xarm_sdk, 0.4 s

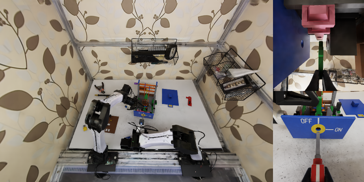R 185 43 94, 86 -14 -50, -17 -99 -1, 16. L 326 32 134, -14 -86 -50, 98 -17 2, 7. Camera -127 70 889, 63 1 -78, 1 -100 -1
right.set_servo_cartesian([185.4, 42.6, 93.7, -178.9, -60.2, -10.7])
right.set_gripper_position(142)
left.set_servo_cartesian([325.9, 32.4, 134.2, 177.5, 60.3, 77.9])
left.set_gripper_position(65)

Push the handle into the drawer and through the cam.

right.set_servo_cartesian([185.2, 42.7, 93.8, -178.8, -60.2, -10.7])
right.set_gripper_position(0)
left.set_servo_cartesian([323.4, 32.2, 127.9, 178.7, 60.6, 79.2])
left.set_gripper_position(0)
